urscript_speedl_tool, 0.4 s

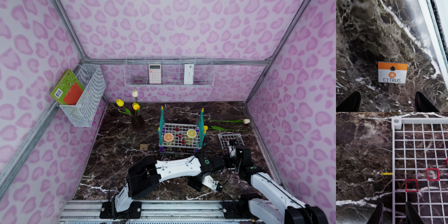R 345 837 340, -3 77 63, 100 0 5, 28. L 142 820 205, 5 100 0, -50 2 -87, 67. Camera 886, -1 77 63, 100 1 0

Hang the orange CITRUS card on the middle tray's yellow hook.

speedl(in_tool([0.000, 0.000, 0.000, 0.00, 0.00, 0.00]), a=5) # right
rq_move(177) # right
speedl(in_tool([-0.004, 0.007, 0.023, -0.03, -0.02, 0.01]), a=5) # left
rq_move(69) # left
